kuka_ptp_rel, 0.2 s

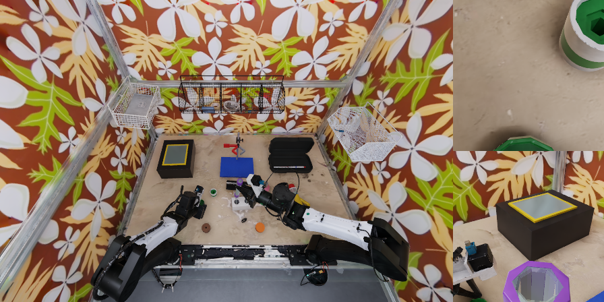R joints 52 67 30 31 -4 -1, 225 12 231, 54 84 -11, 84 -54 0, 19. L joints -23 60 11 0 0 0, 233 208 14, 60 -25 -76, -39 -92 0, 62. Camera -125 60 896, 63 1 -78, 0 -100 -1

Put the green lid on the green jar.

R: PTP_REL {A1 0.08, A2 0.01, A3 -0.04, A4 -0.25, A5 0.08, A6 0.13}
R: GRIP(5.9)
L: PTP_REL {A1 0.00, A2 0.00, A3 0.00, A4 0.02, A5 0.00, A6 -0.17}
L: GRIP(61.8)
